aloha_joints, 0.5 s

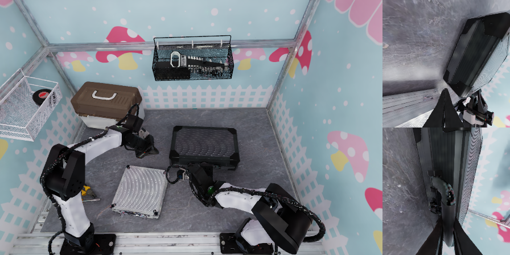R joints 46 78 27 8 40 -59, 295 -155 92, 84 -4 -53, 53 -3 85, 17. L joints -22 110 78 -36 30 -47, 373 70 91, 12 -57 -81, 31 -76 58, 0. Camera -127 -100 892, 63 0 -78, -1 -100 -1
[-0.381, 1.919, 1.360, -0.626, 0.515, -0.827, 0.00, 0.804, 1.360, 0.465, 0.136, 0.694, -1.024, 0.18]

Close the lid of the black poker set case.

[-0.376, 1.883, 1.387, -0.606, 0.548, -0.823, 0.00, 0.826, 1.358, 0.422, 0.184, 0.740, -1.026, 0.12]
